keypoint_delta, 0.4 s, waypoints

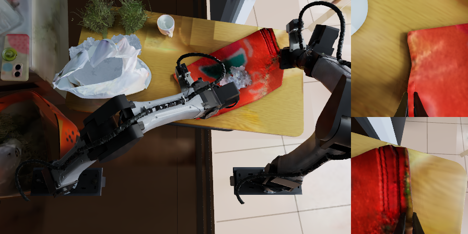R 390 834 428, -10 81 57, 99 1 16, 10. L 57 843 274, -20 87 46, 91 -1 41, 9. Camera 871, 3 97 23, 100 -3 0

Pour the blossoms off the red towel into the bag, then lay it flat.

R499496498510499503489499499 L501495500488501495505500502
